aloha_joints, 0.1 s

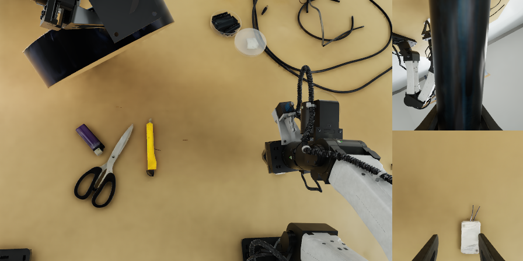R joints -3 64 27 -34 -4 -9, 218 -309 41, 33 6 -94, 13 -99 -1, 48. L joints -24 101 116 -66 55 -105, 306 22 383, 0 -90 -44, 86 -22 46, 40. Camera -8 -16 712, 39 -15 -91, -5 -99 14
[-0.420, 1.757, 2.029, -1.146, 0.960, -1.830, 0.42, -0.048, 1.122, 0.479, -0.591, -0.071, -0.165, 0.51]

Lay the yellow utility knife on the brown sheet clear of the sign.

[-0.421, 1.762, 2.025, -1.142, 0.958, -1.834, 0.00, 0.206, 1.142, 0.535, -0.625, 0.038, 0.117, 0.51]
